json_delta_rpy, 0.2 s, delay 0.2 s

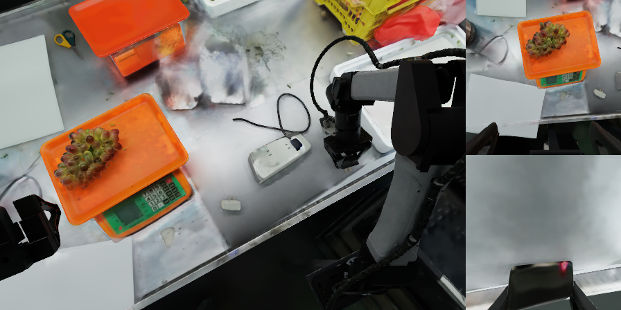R 246 -363 24, -45 -11 -89, -1 -99 13, 54. L 274 256 393, 48 0 -88, 0 -100 0, 93. Camera 137 26 729, 33 -14 -93, -39 -92 0

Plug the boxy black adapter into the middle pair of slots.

{"right": {"position": {"x": 13.6, "y": 18.6, "z": 18.6}, "rotation": {"roll": -6.2, "pitch": -8.1, "yaw": -8.1}, "grip": 0.13}}
